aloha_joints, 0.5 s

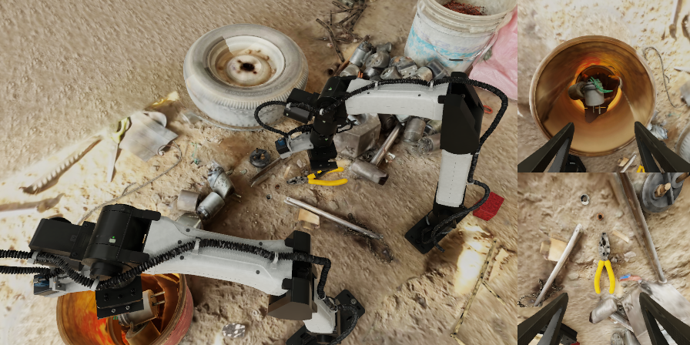R joints 27 110 89 -68 -1 -33, 326 -40 118, 2 3 -100, 86 -51 1, 94. L joints 46 110 126 -87 0 -21, 283 506 275, 23 24 -94, 91 -40 12, 79. Camera 5 407 895, 42 -33 -85, -62 -79 0
[0.811, 1.917, 2.199, -1.513, 0.000, -0.364, 0.84, 0.474, 1.912, 1.559, -1.185, -0.015, -0.567, 1.00]

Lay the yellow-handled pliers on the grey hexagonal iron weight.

[0.811, 1.917, 2.199, -1.513, 0.000, -0.364, 0.84, 0.475, 1.929, 1.550, -1.199, -0.006, -0.575, 1.00]
